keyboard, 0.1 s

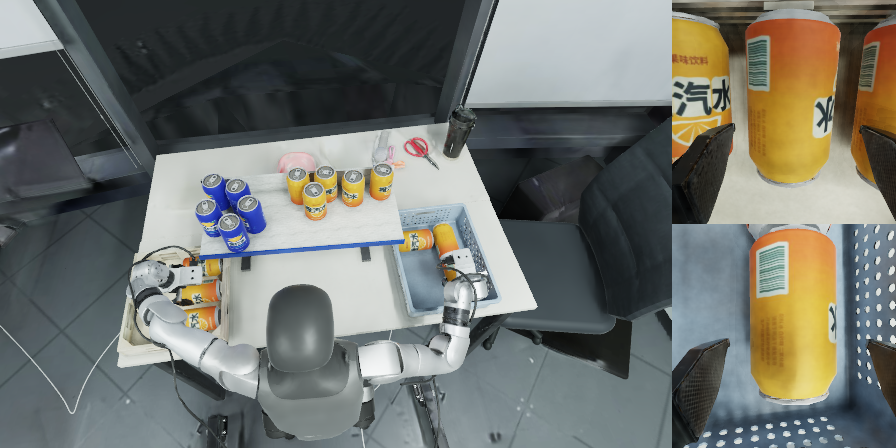R 342 996 461, 13 84 54, 98 -20 9, 83. L -424 990 429, 27 95 15, 13 12 -99, 76. Camera 1070, -1 84 55, 100 2 0

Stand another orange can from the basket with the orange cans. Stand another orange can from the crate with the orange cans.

R> d3 f11 w2 L> d3 f10 w2
